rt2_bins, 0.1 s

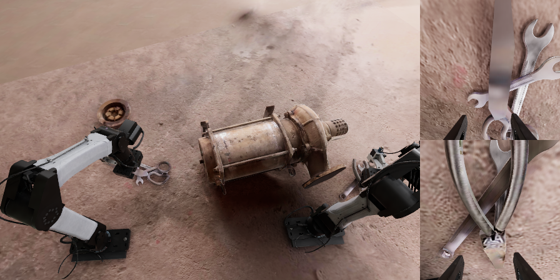R 123 -607 57, 1 3 -100, -23 -97 -3, 56. L 238 276 60, -2 1 -100, 94 -33 -3, 51. Camera -109 -7 864, 50 -2 -86, -6 -100 -1

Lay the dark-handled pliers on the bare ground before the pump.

0 128 128 125 129 127 128 103 128 128 125 128 128 128 119
